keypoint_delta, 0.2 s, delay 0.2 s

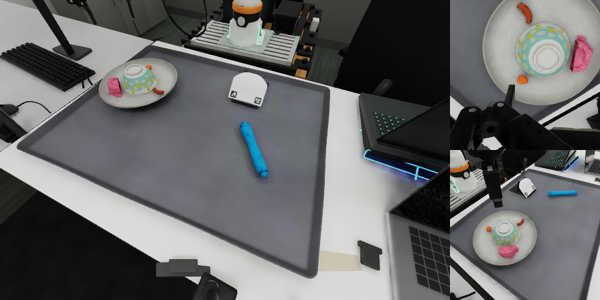R -279 199 532, 0 100 3, -90 1 -43, 88. Camera 421, 1 83 56, 100 -2 0

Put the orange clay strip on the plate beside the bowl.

done
